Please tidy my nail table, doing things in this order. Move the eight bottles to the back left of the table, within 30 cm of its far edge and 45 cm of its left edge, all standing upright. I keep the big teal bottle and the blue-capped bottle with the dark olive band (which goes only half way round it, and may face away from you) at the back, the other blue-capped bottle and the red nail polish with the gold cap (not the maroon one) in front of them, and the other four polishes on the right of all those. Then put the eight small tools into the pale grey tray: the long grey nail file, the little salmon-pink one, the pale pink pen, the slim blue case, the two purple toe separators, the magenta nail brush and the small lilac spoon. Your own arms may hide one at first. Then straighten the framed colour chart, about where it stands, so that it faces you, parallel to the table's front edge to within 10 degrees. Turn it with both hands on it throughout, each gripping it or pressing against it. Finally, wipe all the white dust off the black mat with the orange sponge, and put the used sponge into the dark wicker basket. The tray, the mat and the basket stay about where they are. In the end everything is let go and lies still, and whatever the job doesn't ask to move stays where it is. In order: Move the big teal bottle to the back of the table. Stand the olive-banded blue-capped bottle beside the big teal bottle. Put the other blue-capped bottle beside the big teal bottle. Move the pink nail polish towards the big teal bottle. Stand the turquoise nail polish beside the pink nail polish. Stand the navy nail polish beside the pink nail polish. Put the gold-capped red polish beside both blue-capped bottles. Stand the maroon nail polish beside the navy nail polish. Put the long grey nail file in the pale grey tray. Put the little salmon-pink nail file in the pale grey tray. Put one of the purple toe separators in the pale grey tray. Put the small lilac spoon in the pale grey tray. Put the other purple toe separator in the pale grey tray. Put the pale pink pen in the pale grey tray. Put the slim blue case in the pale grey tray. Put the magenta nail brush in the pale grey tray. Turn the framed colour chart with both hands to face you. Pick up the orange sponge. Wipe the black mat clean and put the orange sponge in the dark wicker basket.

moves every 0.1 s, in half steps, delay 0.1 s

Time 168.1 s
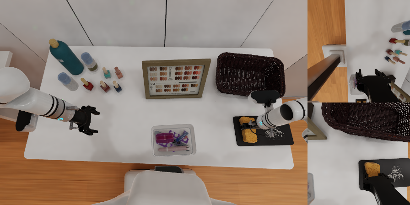C572 R597711288503600502600497502039e605613237 L440664286526597500501500600061e419537258

R448522491497496505490e489512508
R446516492498496508490
R423532487497494510490e484516509
R438522490497494510490e490508511
R428532487496494512490e488512510
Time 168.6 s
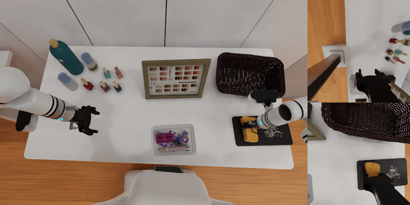C572 R598710288506600502600494502039e605613237 L440664286526597500501500600061e419537258

R429528489497496514490e486512509
R438516490496496512490
R405540484495492518490e482518509
R500500500500500500490
R500500500
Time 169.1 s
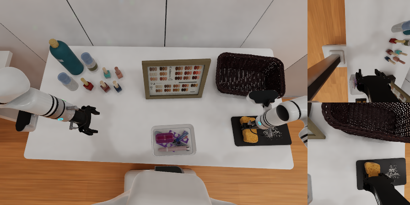C572 R597710288507600502600493502039e604613237 L440664286526597500501500600061e419537258

hold
R504498502
hold
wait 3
R504482502
R505466503
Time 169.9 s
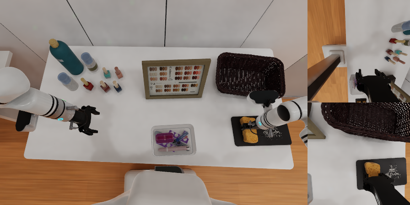C572 R598709288506600501600494502039e605613237 L440664286526597500501500600061e419537258

R541472504
R573488503499498502490
R598498500498502504490
R598500500499504506490
R596500503
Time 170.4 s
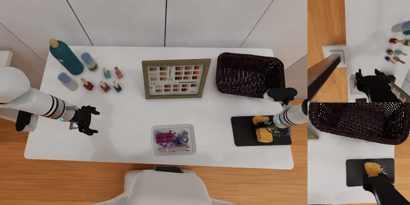C572 R613706288504600501600496504039e608609237 L440664286526597500501500600061e419537258

R591500507500502504490
R560512507
R528524506
R502524505
R497516505
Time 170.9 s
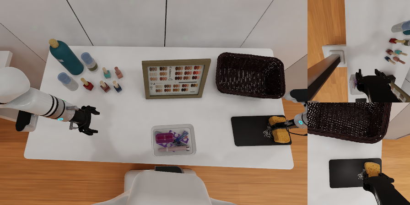C572 R629708288501600500600499504039e605607244 L440664286526597500501500600061e419537258

R483508507
R473504504
R462504500
R458502494
R452502493
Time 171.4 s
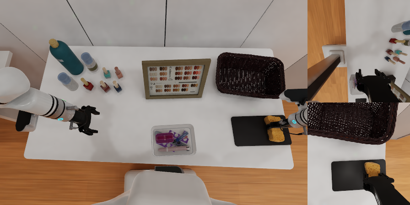C572 R624710289501600501600499503039e605608242 L440664286526597500501500600061e419537258

R452502493
R452502493
R451502494
R454504494
R457504495
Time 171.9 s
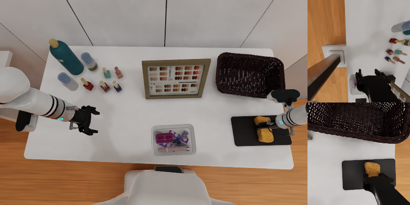C572 R613710288501600501600499503039e606610238 L440664286526597500501500600061e419537258

R473502495
R488502496
R497502496
R497502496
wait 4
R501504498
R501508498
R500506500
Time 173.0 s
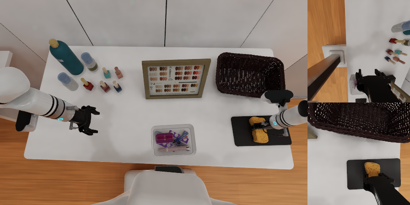C572 R608711288501600501600499504039e606611237 L440664286526597500501500600061e419537258

hold
hold
hold
R492504498
R483506498
R472506497
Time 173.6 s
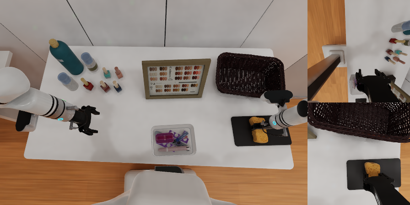C572 R608711288501600501600499503039e606611237 L440664286526597500501500600061e419537258

R462506498
R453508495
R450508496
R451508494
R500500500500500500490
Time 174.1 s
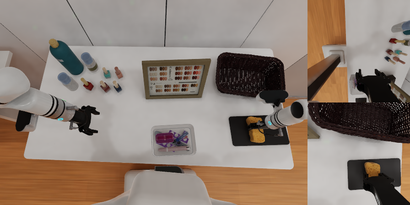C572 R605711288504600501600496503039e606612237 L440664286526597500501500600061e419537258

R500500500500500500490
R507498499
hold
hold
hold
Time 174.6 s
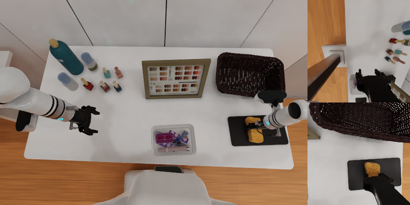C572 R603711288504600501600496502039e605612237 L440664286526597500501500600061e419537258

R503500499498498504490
R502502501498498508490
R494502499
R488502498
R481502497
R477502497
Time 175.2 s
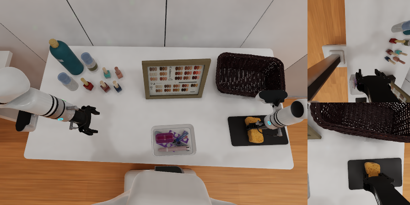C572 R603711288501600500600499503039e605612237 L440664286526597500501500600061e419537258

R472502497
R471502496
R471504496
R472504494
R478504495
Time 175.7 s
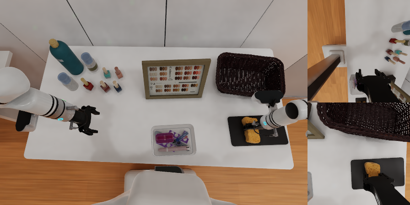C572 R599711287502600501600498503039e605613237 L440664286526597500501500600061e419537258

R484504496
R488502496
R490502497
R490502497
R492502498
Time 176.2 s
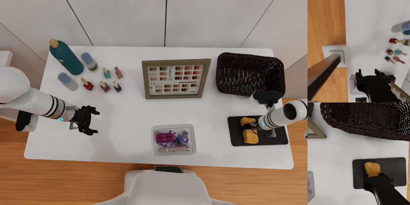C572 R598711287501600500600499503039e605613236 L440664286526597500501500600061e419537258

R494502499
R494502499
R496502500
R496500498
hold
R498480499
R503460499
R552460509501500489490
R595474512503500481490
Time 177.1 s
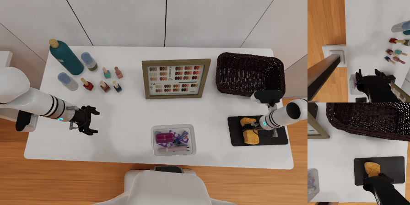C572 R598707286501600499600499503039e606611236 L440664286526597500501500600061e419537258

R620484513502498479490
R624488514502500479490
R626490514502500479490
R622490517502500479490
R620490516502502479490
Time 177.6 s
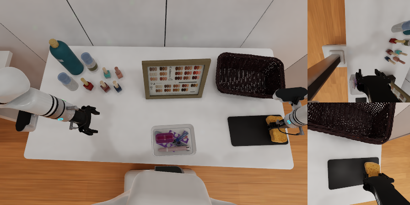C572 R627704288519598500598481504039e608607237 L440664286526597500501500600061e419537258

R616490516502500479490
R577512513503500486490
R536534510502500492490
R507534508
R503522508
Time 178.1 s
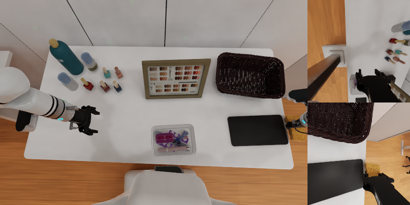C572 R647708289531595500595469504039e605607242 L440664286526597500501500600061e419537258

R502510510
R501502507
R492498507
R484498505
R480498503
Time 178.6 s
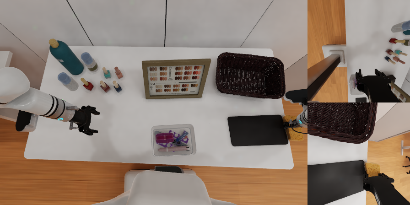C572 R646710290531595501595469504039e604609244 L440664286526597500501500600061e419537258

R479498500
R477500501
R477500501
R477500501
R477500501
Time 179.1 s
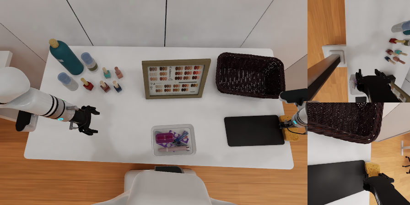C572 R641710289532595501595468504039e605609241 L440664286526597500501500600061e419537258

R485500503
R494500503
R498500504
R498500504
R498500504
R498498504
R498498504
R498500504
R498500504
R501480503
R503462504
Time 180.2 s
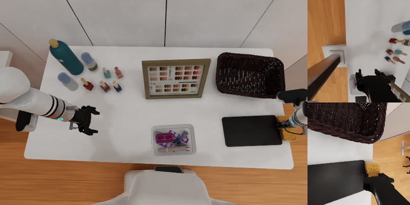C572 R639709289531595501595469504039e606609240 L440664286526597500501500600061e419537258

R484440514505502503490
R462426521509504505490
R435426533515504506490
R422434536517506507490
R416438539516504508490
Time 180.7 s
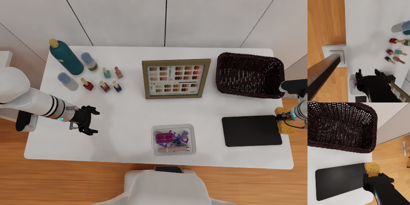C572 R627694296526596508597474498039e610603238 L440664286526597500501500600061e419537258

R416438544516504508490
R416442560519506508490
R419448572520506509490
R431460588520504509490
R441470600522506509490
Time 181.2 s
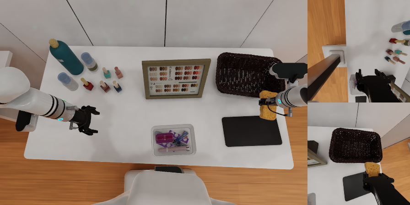C572 R607681308519596521598483489039e609601241 L440664286526597500501500600061e419537258

R455482612522508509490
R463490616521508511490
R469500615519508510490
R471506614520508509490
R481536583513504505490
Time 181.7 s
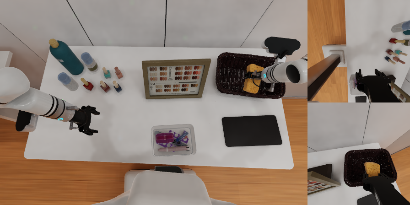C572 R594677338510591539598498480039e599603254 L440664286526597500501500600061e419537258

R493562553508502502490
R502578526
R505578516
R506566510
R505556507
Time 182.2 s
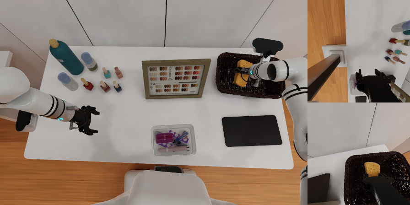C572 R592693349509589544598501479039e588609261 L440664286526597500501500600061e419537258

R502540505
R501528503
R502514501498500499524
R502502501498500499524
R503498504500500500520
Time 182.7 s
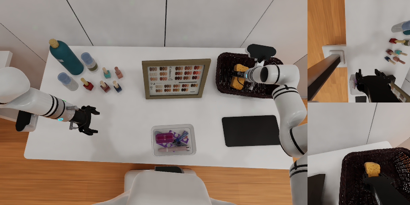C572 R592702350509590543598501479049e581610264 L440664286526597500501500600061e419537258

R504500500501500498505
R505500498
R505500498
R508500497
R504500500
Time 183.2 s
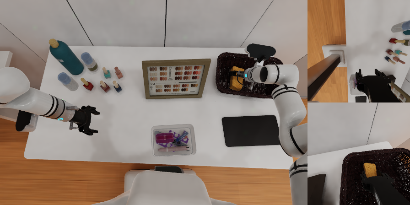C572 R592701350509590543598501479061e581610264 L440664286526597500501500600061e419537258

hold
hold
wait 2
R497480496
R496458491
R502424479
